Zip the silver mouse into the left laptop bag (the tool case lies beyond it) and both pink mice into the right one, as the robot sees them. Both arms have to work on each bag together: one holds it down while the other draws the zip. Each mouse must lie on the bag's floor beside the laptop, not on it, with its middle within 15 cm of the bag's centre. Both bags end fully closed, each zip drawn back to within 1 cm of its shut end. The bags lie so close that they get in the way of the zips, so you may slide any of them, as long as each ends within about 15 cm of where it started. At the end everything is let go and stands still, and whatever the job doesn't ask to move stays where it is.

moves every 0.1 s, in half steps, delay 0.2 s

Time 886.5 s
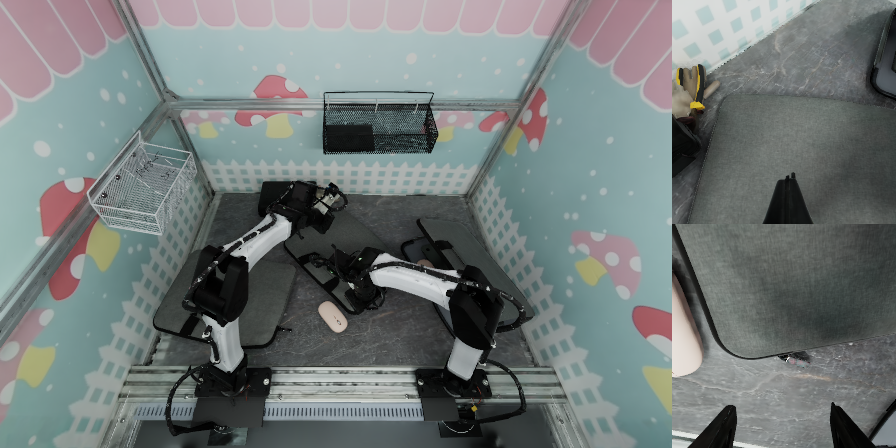C551 R521704338510599508580487559066 L500681401554566553571499429000

R411510471482488514506
R450528476485492509500
R480528480489496504500
R485522486492498504500
R486516489492498504500
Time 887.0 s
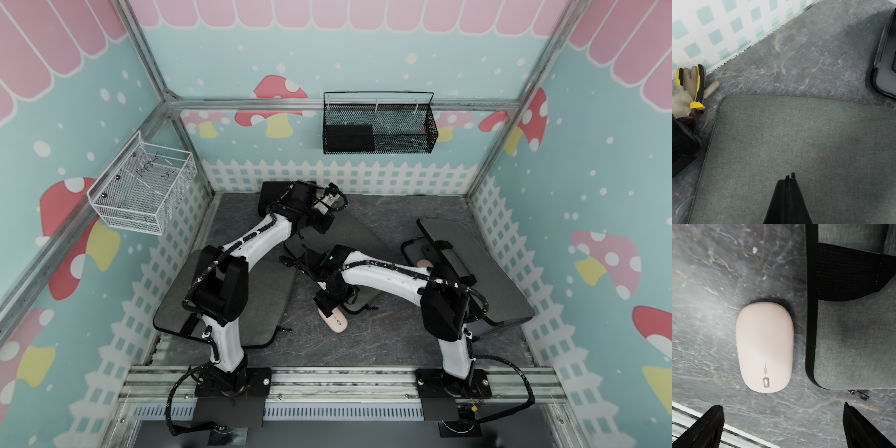C551 R505704335502600503576497565076 L500681401554566553571499429000

R485514491492498504500
R486514489493498502500
R486512489495498504500
R488508493495498504500
R489504494
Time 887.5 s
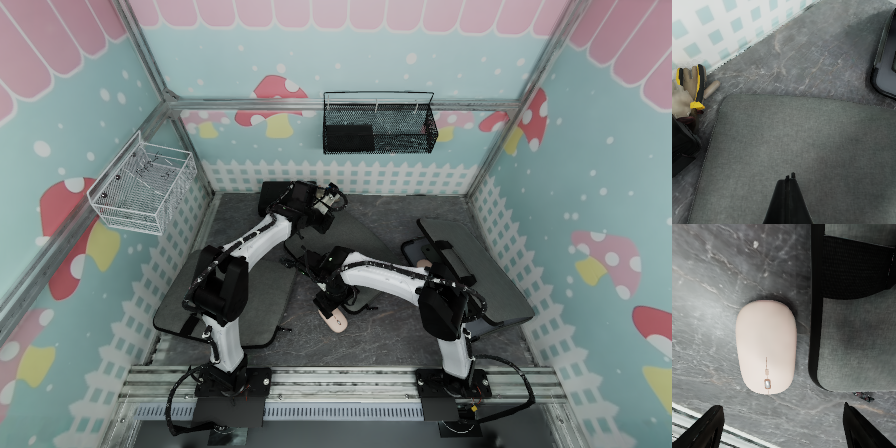C551 R505706335502600501576498565076 L500681401554566553571499429000

R494502495
R497500498
hold
hold
hold
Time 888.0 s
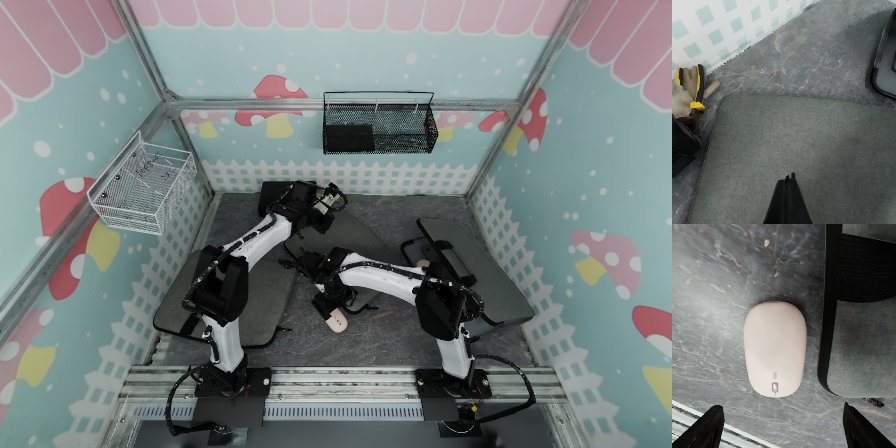C551 R504707334501600499576500565076 L500681401554566553571499429000

hold
R494512498
R489526491
R486544489
R488560486
R495562491
R497558498
R496550502
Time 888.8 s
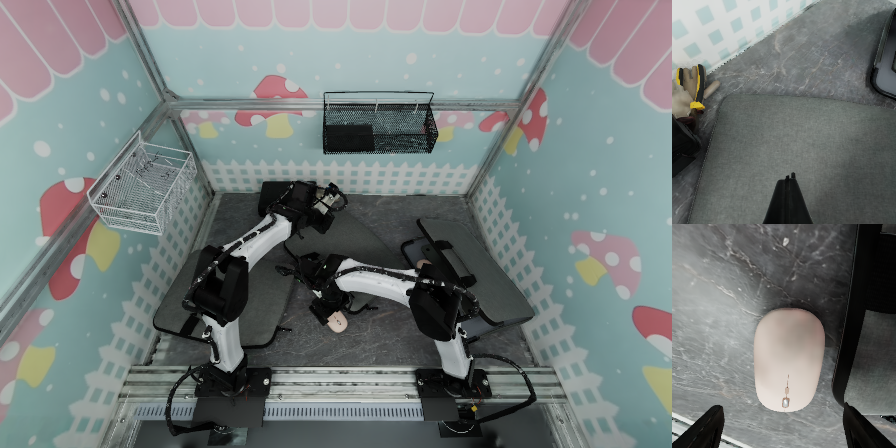C551 R502714331501600499574500567076 L500681401554566553571499429000

R498548503
R499542502
R500538500
R500526500
R502516501
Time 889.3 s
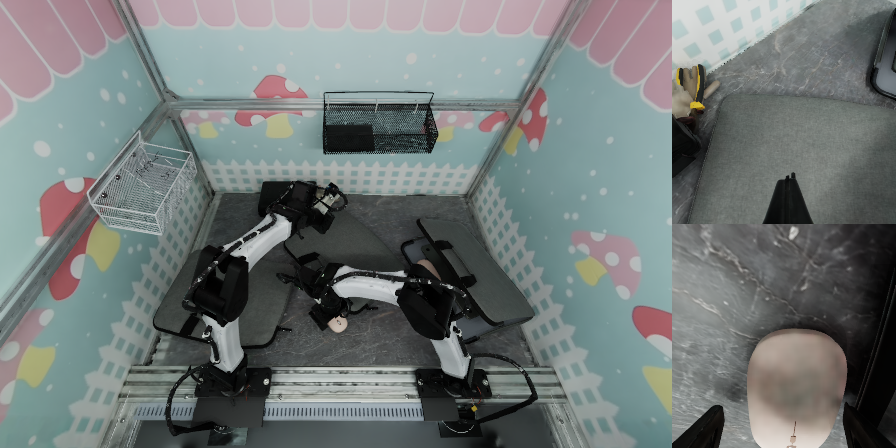C551 R501721332501600499574500567076 L500681401554566553571499429000

R503510500
R504508498
R510508500500504497495
R513508503500504497495
R513508503500504497490
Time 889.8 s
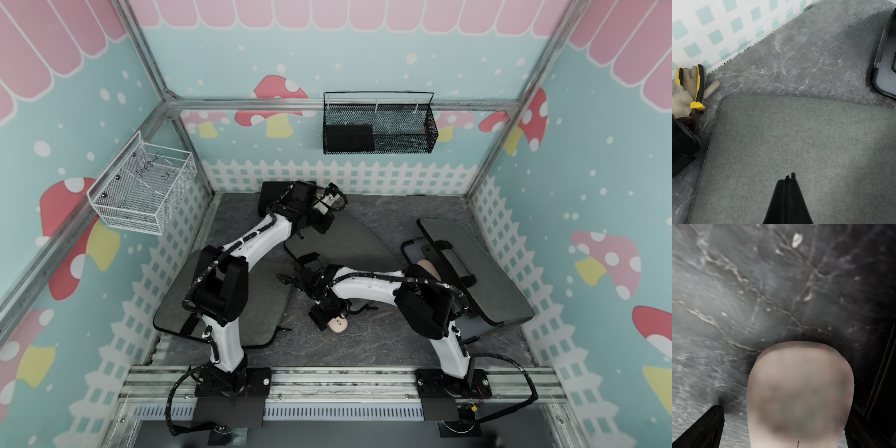C551 R500723332500600500574501567075 L500681401554566553571499429000

R510506503500504497490
R509504502500502500490
R506504502500502500490
R506502502500502500490
R506500502500502500490
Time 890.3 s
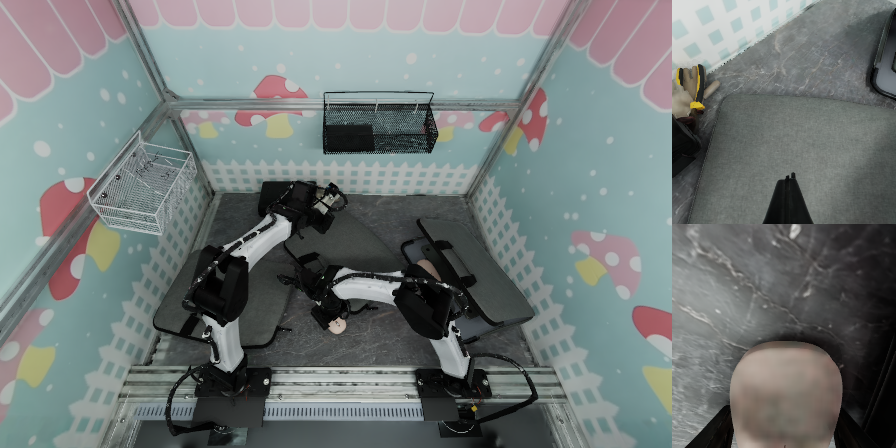C551 R501724332500600499574500567060 L500681401554566553571499429000

R504500501500502500495
R504500501500502500495
R504500501500502500495
R504500501500502500505
R504500501
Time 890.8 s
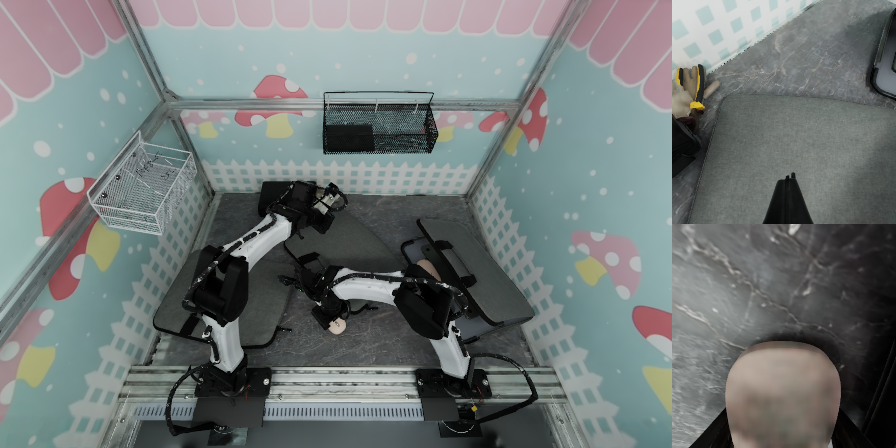C551 R501724332500600499574500567058 L500681401554566553571499429000

hold
hold
hold
R503484500
R503466500
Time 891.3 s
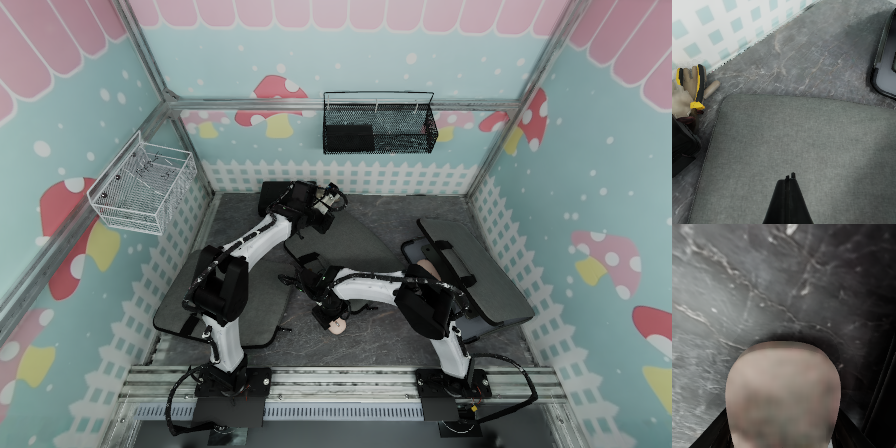C551 R501724332500600499575501566058 L500681401554566553571499429000

R507428501501500498500
R512392501501502498500
R554388509508510493500
R599400513514516488500
R650436513517524478500
R674468511516526469500
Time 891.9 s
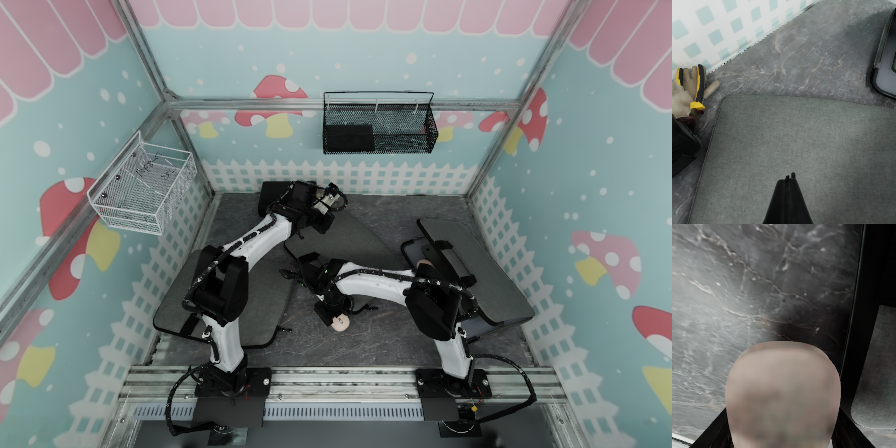C551 R506714332502600499577499564058 L500681401554566553571499429000

R674482514519528466500
R668482519522526469500
R662480523525526471500
R664478524525524471500
R663478525525522471500
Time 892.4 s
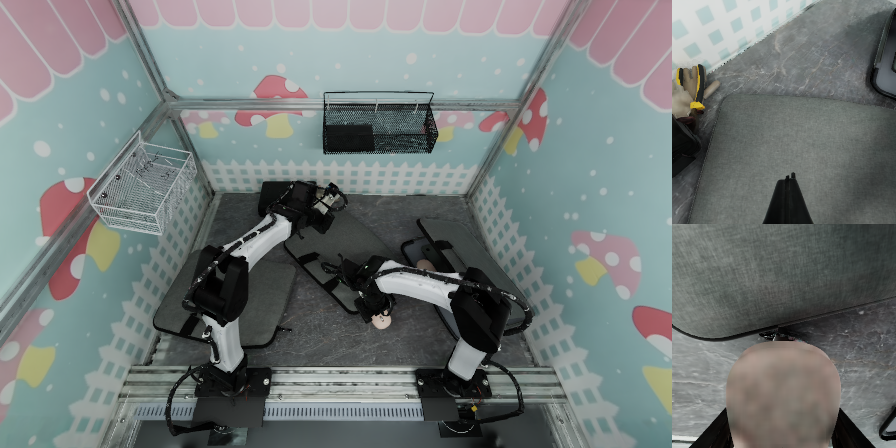C551 R543711332522598504587479545058 L500681401554566553571499429000

R660480526523520470500
R638488531520512475500
R616496540516502482500
R582498541513494487500
R558498540511488493500
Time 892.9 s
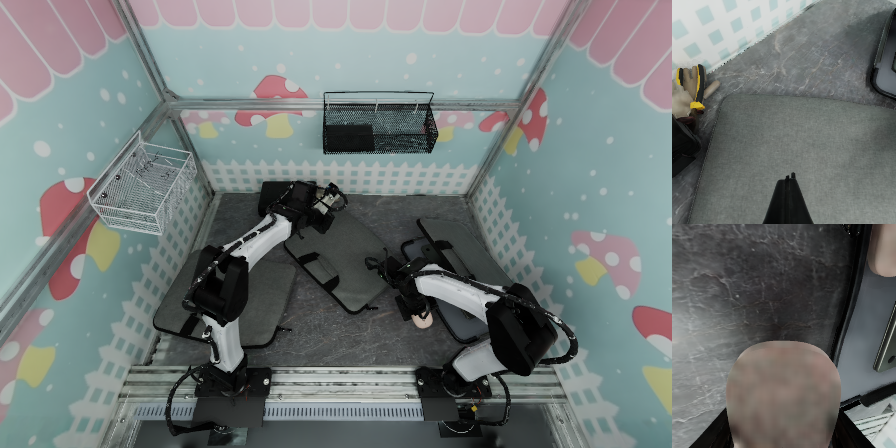C551 R572711333536593506589464526058 L500681401554566553571499429000

R529490535509486495500
R511486529509486495500
R503484522508488496500
R501484518508492496500
R503484515506494495500
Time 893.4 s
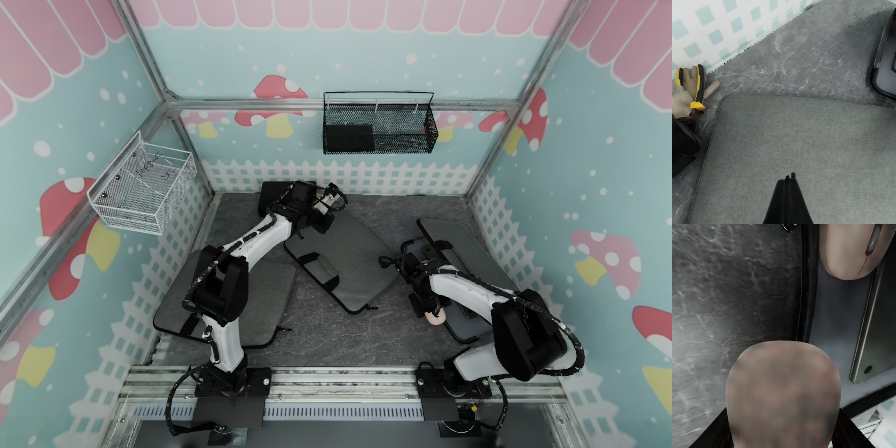C551 R581713337538592508588461526058 L500681401554566553571499429000

R505484514506494495500
R503486512505496496500
R500488510504496498500
R498490509
R497492508
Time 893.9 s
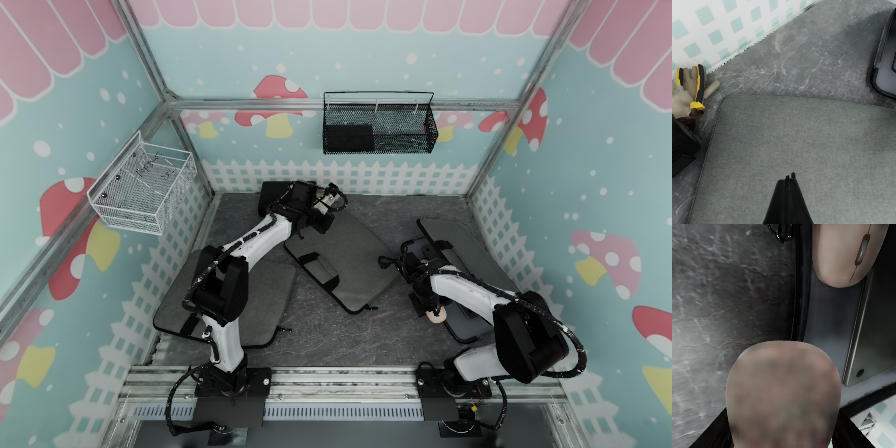C551 R582712338540591511587459528058 L500681401554566553571499429000

R498494506
hold
hold
hold
R514506498
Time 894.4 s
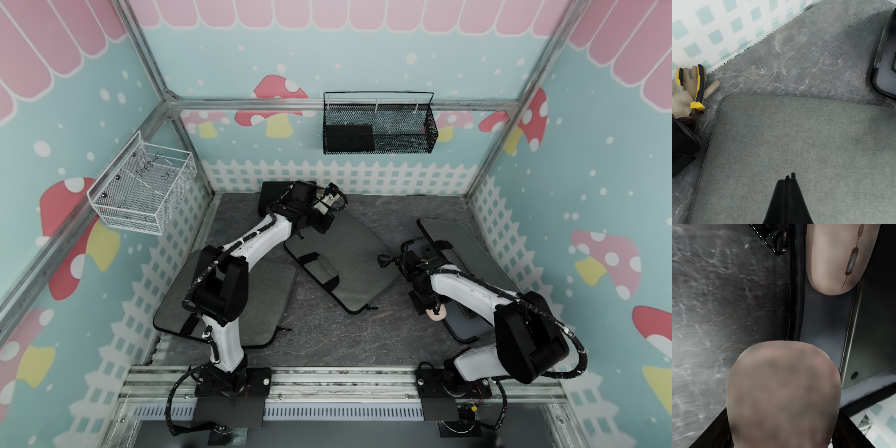C551 R581711339540591512587459528058 L500681401554566553571499429000

R527510501
R550518504500498500500
R564528502
R566530506500494500500
R557526514500490500500
R547524521503490500500
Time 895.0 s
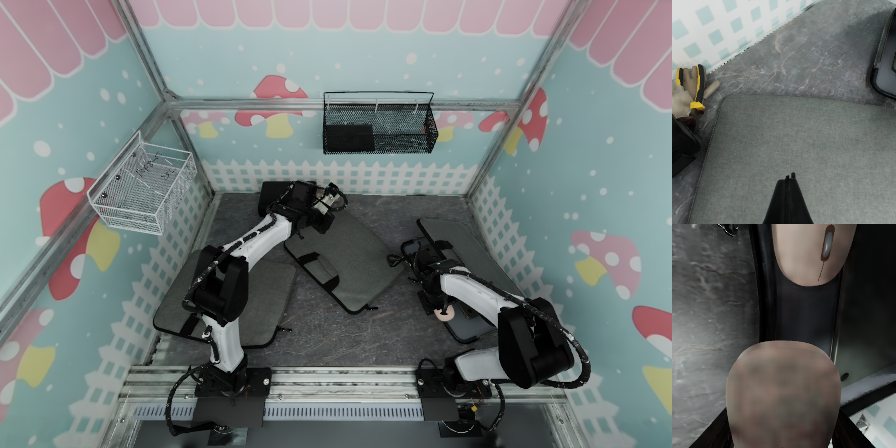C551 R590712339540591510587459526058 L500681401554566553571499429000

R540524524503490500500
R523532516502492501500
R510540510502494501500
R493538502
R485532496
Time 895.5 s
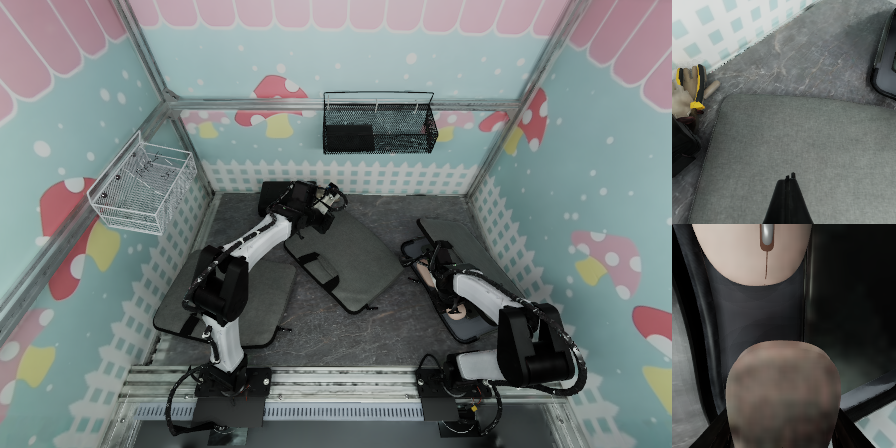C551 R599716342540591512586458528058 L500681401554566553571499429000

R487522497
R490520497
R495518496499502502514
R496518495499502502508
R496518495
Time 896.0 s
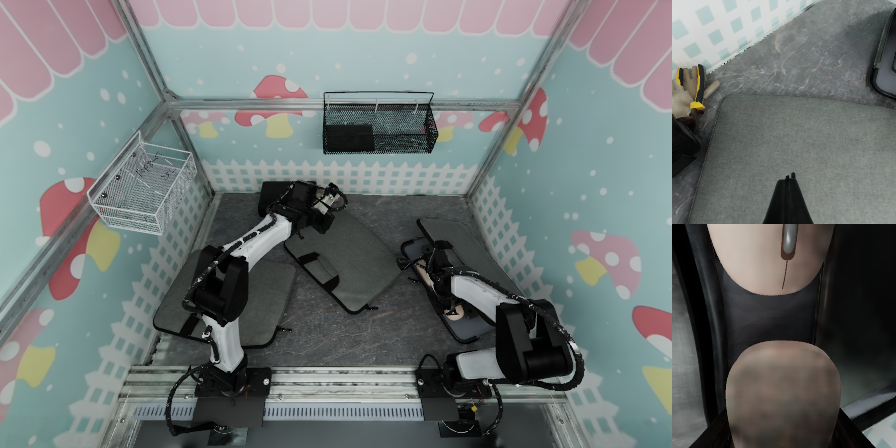C551 R598718342540591513586458530062 L500681401554566553571499429000

R496518495
R498516493
R496510495
R497506498
R497504500
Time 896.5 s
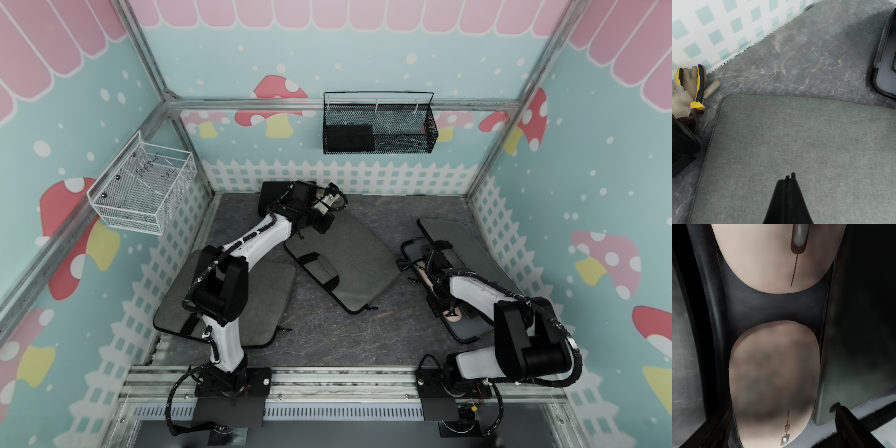C551 R598719341540591513586458529066 L500681401554566553571499429000

R497502498
R497490498
R495476496
R489464494
R482452496
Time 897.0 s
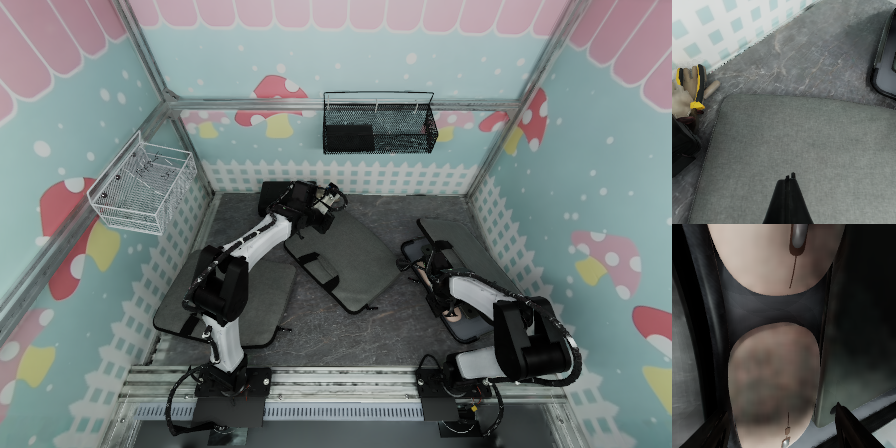C551 R598720341540591513586458529066 L500681401554566553571499429000

R469452494
R460460489
R444466477
R432468470
R441470475500506500500
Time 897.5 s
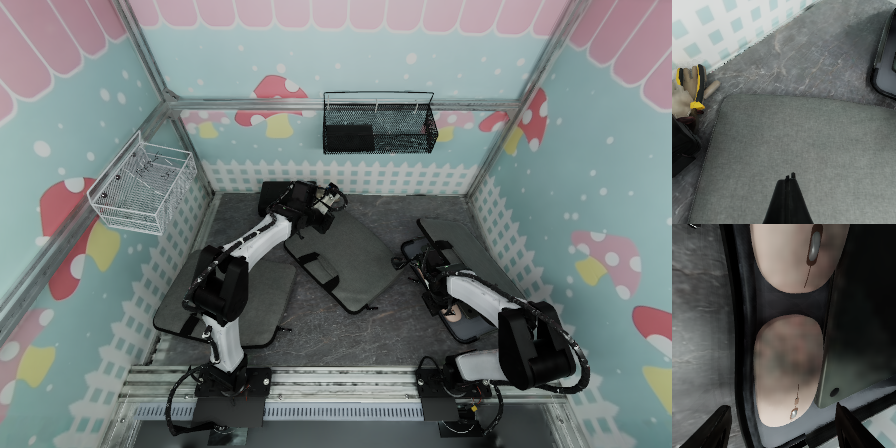C551 R592714340539591514585458531066 L500681401554566553571499429000

R456474478500510500500
R482480484500512500500
R496486489498510499500
R501488493498506499500
R500488497
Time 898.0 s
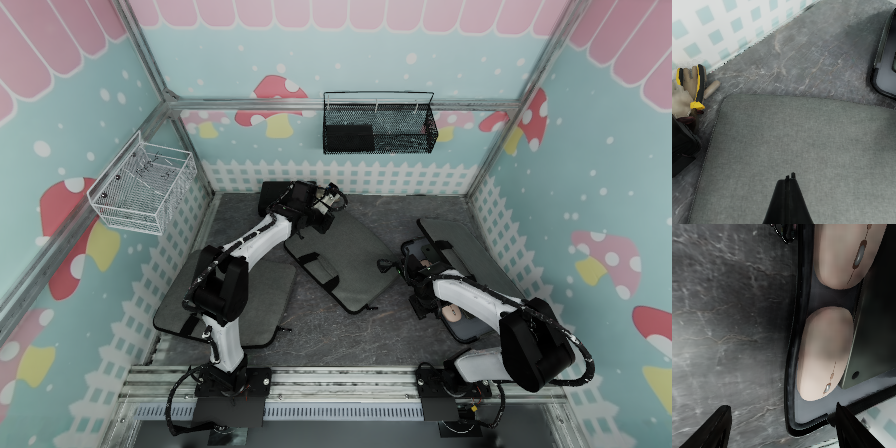C551 R582711337539591514585458531066 L500681401554566553571499429000

R500488500
R500488500
R500492500
R501494498
hold
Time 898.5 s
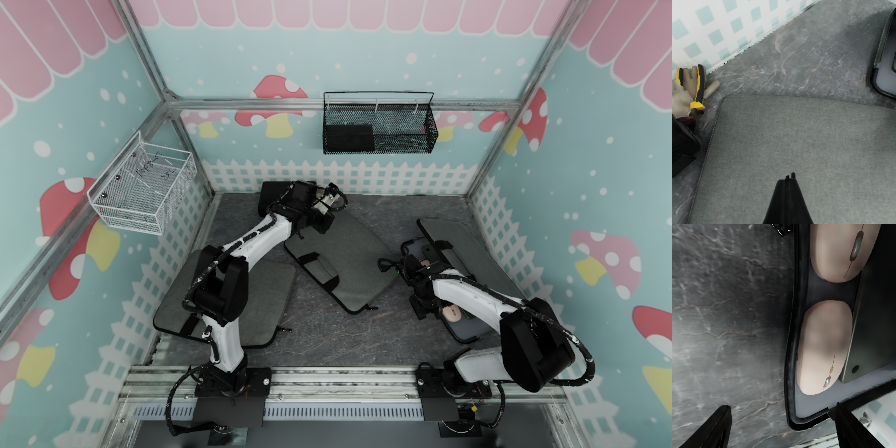C551 R582710336540591513586458529066 L500681401554566553571499429000

hold
hold
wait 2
R494490508501506508495
R490482513502514514495
R479460524504528531490
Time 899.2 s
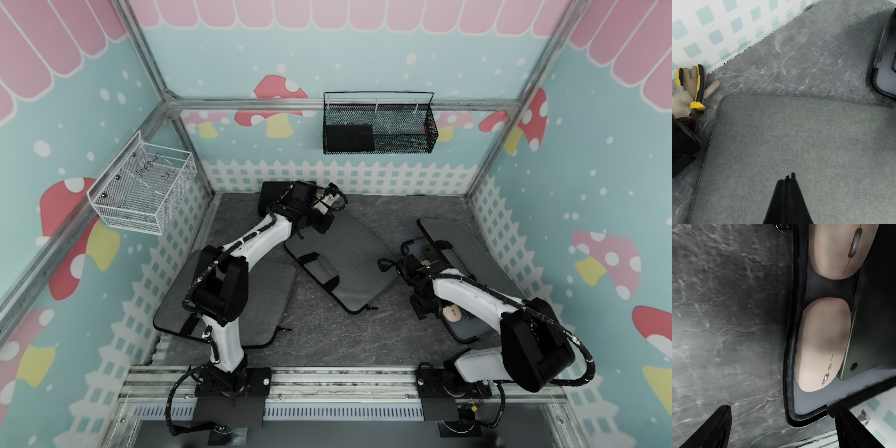C551 R582710336540591512586458530064 L500681401554566553571499429000

R472446529504540541490
R467434533504552554490
R460430532503558558490
R466438521501568557490
R468448515502574552490
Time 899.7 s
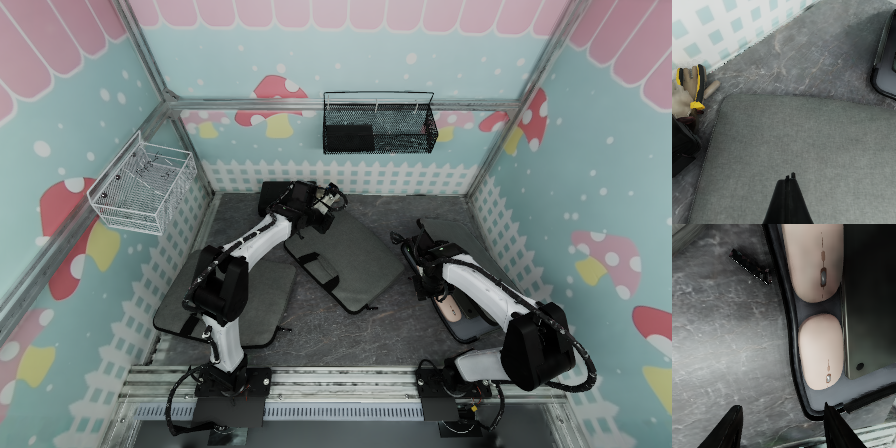C551 R577697345518597513598481503047 L500681401554566553571499429000

R475460509502580547490
R481462508504584544493
R487460513508588539500
R492456517510590536500
R497452520514592534500
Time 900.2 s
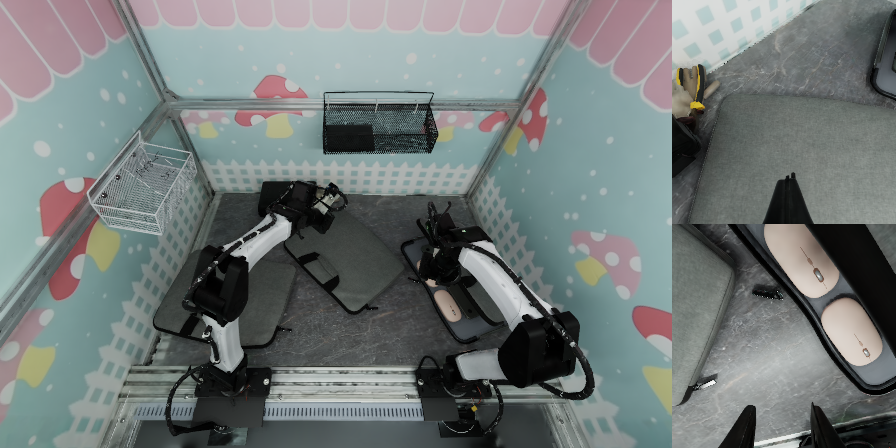C551 R574687348497599513589509456033 L500681401554566553571499429000

R503452522514594531500
R517452534514594531500
R532452547514596531500
R570464573513570523500
R599476595509544515500
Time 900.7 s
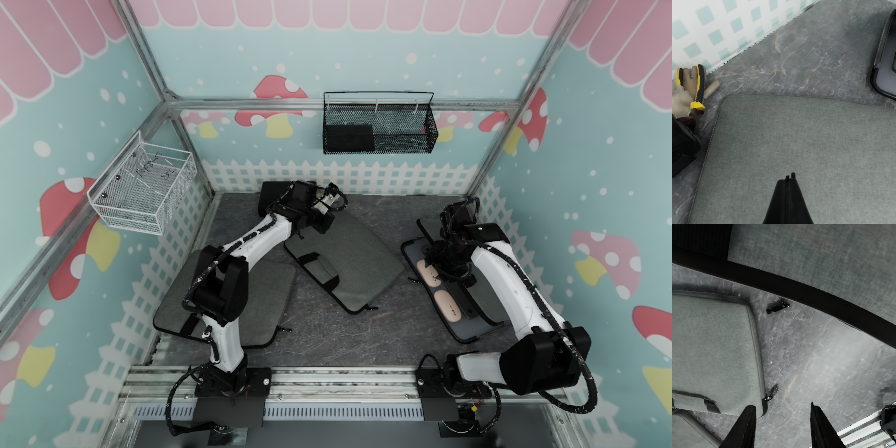C551 R576680351491597524554525419033 L500681401554566553571499429000

R596518592504518508500
R572550577
R528576542503492502500
R502586527507490501500
R485594513507492501500
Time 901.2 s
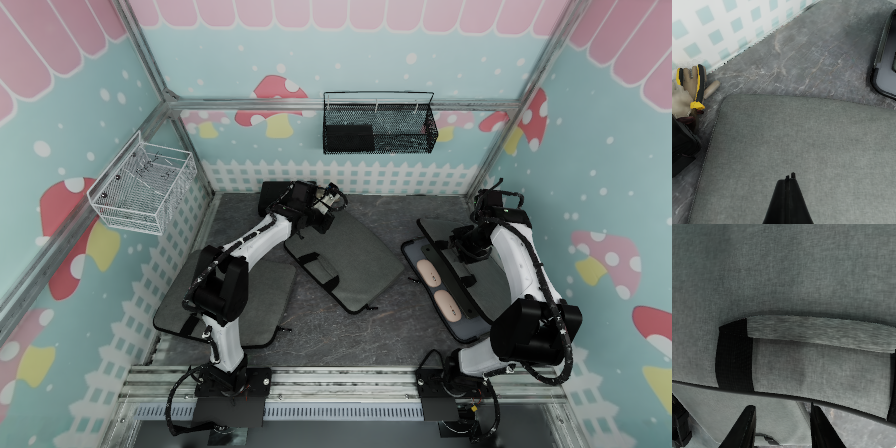C551 R594681365491596528525529408033 L500681401554566553571499429000

R476588514510492500500
R471580518514494498500
R471576521516496499500
R477570520516500499500 L516504502501504498500
R483564522516500499500 L532510502502506497500
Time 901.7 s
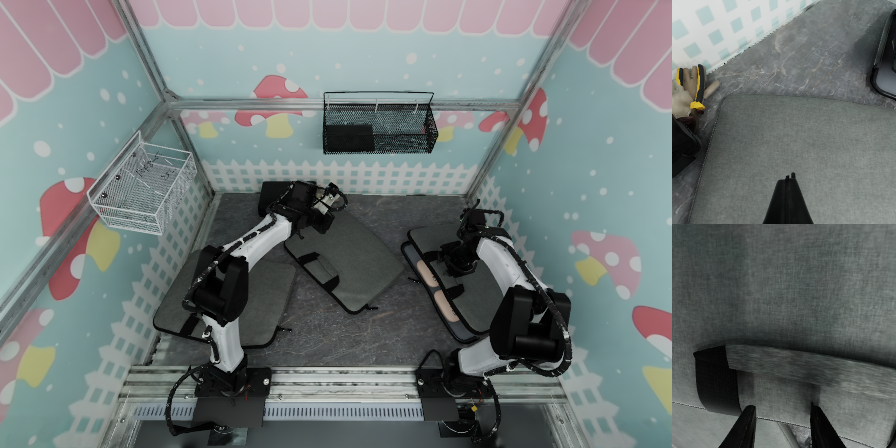C551 R590699362489597524529526408033 L500681401554566553571499429000

R487558523514502498500 L573524504505516494500
R491558521512500497500 L606536504506522489500
R494556518510500497500 L644544503508532486500
R496554515508500496500 L662540507510536480500
R499536514507502498500 L669530510514538475500
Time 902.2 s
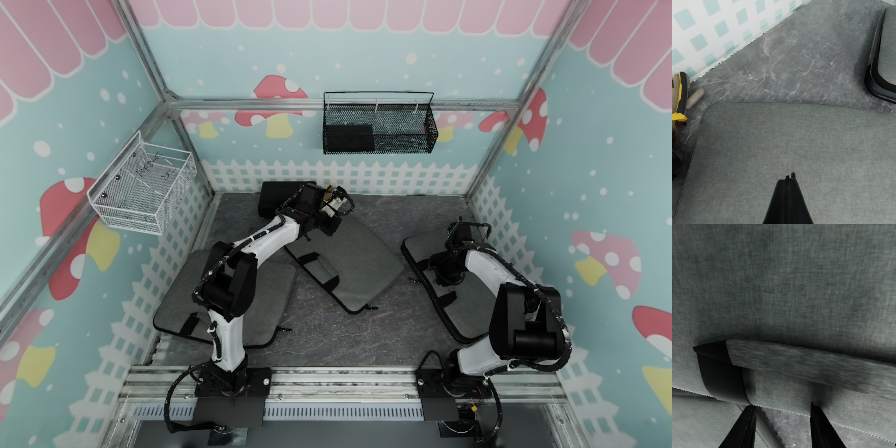C551 R586711363488595527529530409033 L509686402558565550566499425000

R502522514507500498500 L671526509515538474500
R501496511 L670526506515538474500
R501478506 L672528504515540474500
R461472495485500491500 L657526500513538477500
R421468487468500485500 L641526498512536479500
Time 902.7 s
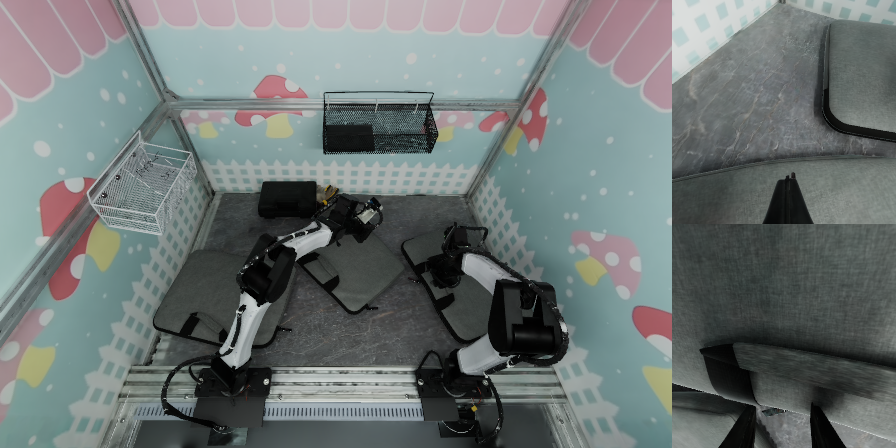C551 R585714364488595529529531409033 L545698405576553538546498411000

R415480482464500485500 L605518493508528483500
R439504470461506485500 L576512491507522488500
R485520463468512485500 L543506488503516492500
R508516471480512487500 L524500488502512497500
R514510483489508491500 L514502488501510498500
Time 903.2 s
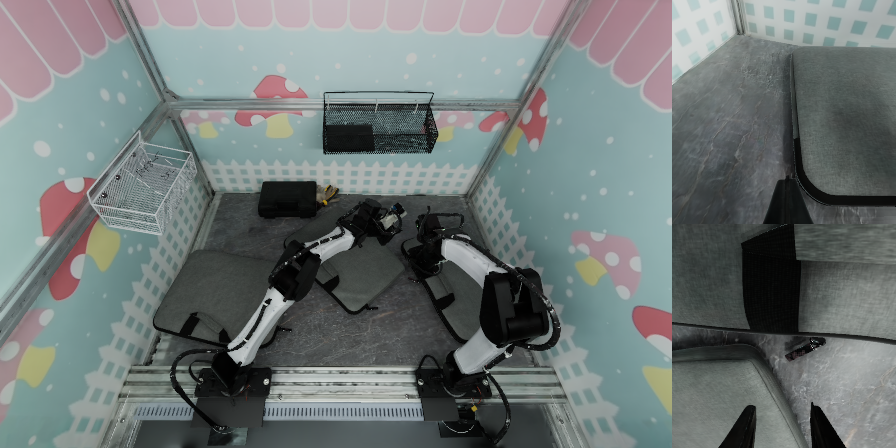C551 R569708364491598516534518408033 L563703406585544529533498406000

R512508491495504494500 L510506487500508500500
R510508497498502493500 L510514487499506502500
R509506502 L508516486499506502500
R507506501 L507514488499506502500
R504506501 L507510491
